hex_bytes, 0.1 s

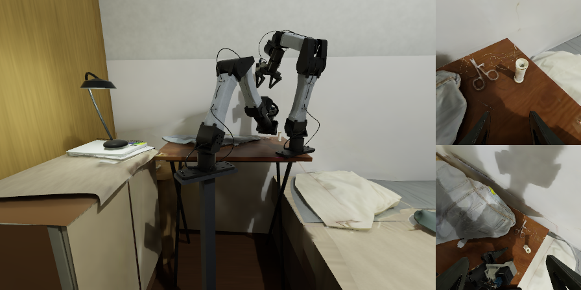R 255 -45 1148, -25 88 41, 86 1 51, 92. L 291 204 1078, 50 55 67, 80 0 -59, 47. Camera 262, 0 24 97, 100 0 0

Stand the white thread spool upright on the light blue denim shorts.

8008008008008008000008077FE8367F77FB8067F4
